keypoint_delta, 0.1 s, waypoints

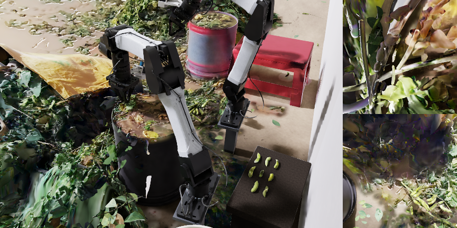R 18 544 1286, -44 88 18, 38 0 93, 94. L -167 707 1037, 1 100 -1, 80 -1 -60, 15. Camera 1048, 0 60 80, 100 0 0

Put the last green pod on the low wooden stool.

R500500500498500496502500504 L498506501506500495499501500
